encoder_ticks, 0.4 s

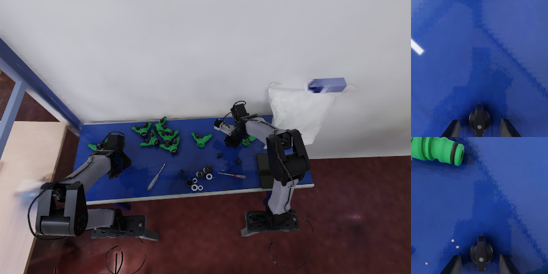R joints 16 109 68 -35 -11 -38, 361 -167 15, 16 25 -95, 82 -58 -2, 39. L joints -4 80 37 -34 -13 -47, 250 337 19, 23 22 -95, 70 -71 0, 41. Camera -100 -39 951, 46 -1 -89, -3 -100 0
2232,3292,2827,1645,1928,1621,39,2000,2956,2468,1666,1901,1510,41

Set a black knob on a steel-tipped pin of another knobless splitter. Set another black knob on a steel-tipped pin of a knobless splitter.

2235,3297,2825,1663,1923,1618,28,1999,2974,2468,1673,1895,1510,30
